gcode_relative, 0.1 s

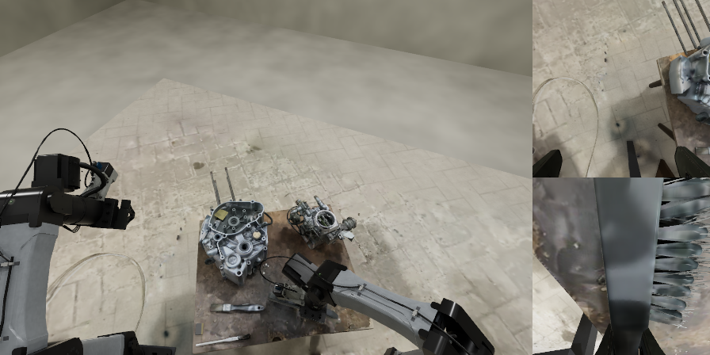R 154 -143 57, 0 0 -100, 97 -23 0, 20. L 283 384 308, 48 0 -88, -2 -100 -1, 92. Camera -48 -13 893, 63 2 -78, 6 -100 2

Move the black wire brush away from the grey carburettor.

T1 G91 G1 X-5.3 Y-1.0 Z-2.0 A0.1 B0.1 C3.6 S0.0
